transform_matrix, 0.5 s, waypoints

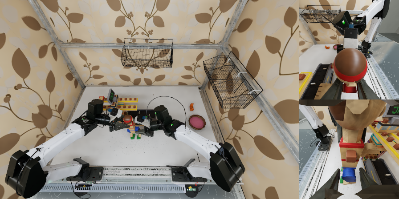R 207 -3 205, 5 90 -43, 100 -4 4, 46. L 207 44 263, -6 -97 -22, -100 6 0, 31. Camera -112 -76 867, 63 1 -78, 1 -100 0
right matrix: -0.022 0.998 0.051 0.207 0.428 -0.037 0.903 -0.003 0.903 0.042 -0.427 0.205; gripper: 0.046
left matrix: -0.014 -0.998 -0.057 0.207 -0.217 0.059 -0.974 0.044 0.976 -0.001 -0.217 0.263; gripper: 0.031

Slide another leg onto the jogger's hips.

right matrix: 0.012 0.999 0.035 0.204 0.453 -0.036 0.891 -0.008 0.891 0.005 -0.453 0.197; gripper: 0.047
left matrix: -0.014 -0.998 -0.056 0.207 -0.217 0.058 -0.974 0.043 0.976 -0.001 -0.217 0.263; gripper: 0.006
